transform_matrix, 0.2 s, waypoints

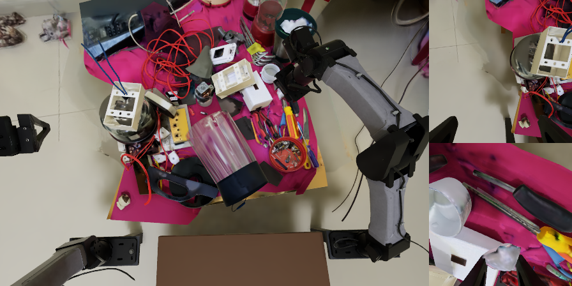R 484 -178 71, 20 9 -98, -79 -57 -22, 34. L 276 443 314, 50 3 -87, 2 -100 -2, 92. Camera 113 63 730, 29 -2 -96, -3 -100 1
right matrix: 0.578 -0.791 0.202 0.484 -0.815 -0.572 0.091 -0.178 0.044 -0.217 -0.975 0.071; gripper: 0.034
left matrix: 0.866 0.023 0.500 0.276 0.010 -1.000 0.030 0.443 0.501 -0.021 -0.865 0.314; gripper: 0.092

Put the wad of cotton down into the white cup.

right matrix: 0.729 -0.587 0.351 0.509 -0.653 -0.751 0.099 -0.174 0.205 -0.302 -0.931 0.113; gripper: 0.033
left matrix: 0.865 0.023 0.501 0.276 0.009 -1.000 0.029 0.442 0.501 -0.020 -0.865 0.315
